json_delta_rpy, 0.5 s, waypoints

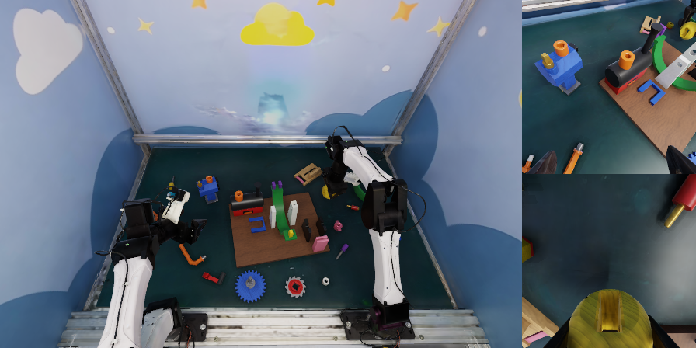R 463 -237 60, 3 0 -100, -99 -12 -3, 56. L 267 258 188, 69 -46 -56, -48 -87 13, 89. Camera -132 60 879, 64 -2 -77, -1 -100 2

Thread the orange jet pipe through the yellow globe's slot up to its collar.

{"right": {"position": {"x": -3.4, "y": -0.5, "z": 14.0}, "rotation": {"roll": -0.1, "pitch": 0.4, "yaw": -0.1}, "grip": 0.46}, "left": {"position": {"x": 19.0, "y": 71.6, "z": -42.3}, "rotation": {"roll": 8.6, "pitch": 22.7, "yaw": 43.0}, "grip": 0.55}}
